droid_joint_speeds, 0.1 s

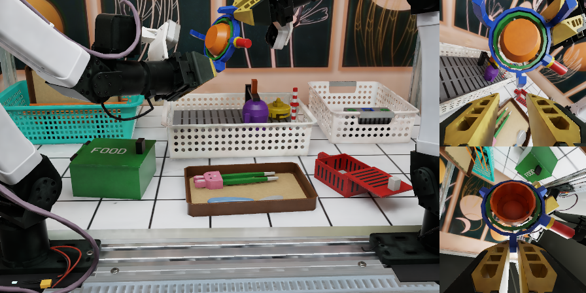R joints 22 101 100 -56 -69 99, 310 -21 319, -15 94 -30, -88 -27 -40, 9. L joints -38 66 24 34 14 -30, 264 45 208, 60 -79 -13, -63 -57 52, 36. Camera -572 51 403, 93 -4 -37, -4 -100 0

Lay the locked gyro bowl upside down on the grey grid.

[0.00, 0.00, 0.00, 0.00, 0.00, 0.00, 1.00, -0.03, 0.13, 0.04, 0.12, -0.03, 0.00, 0.60]
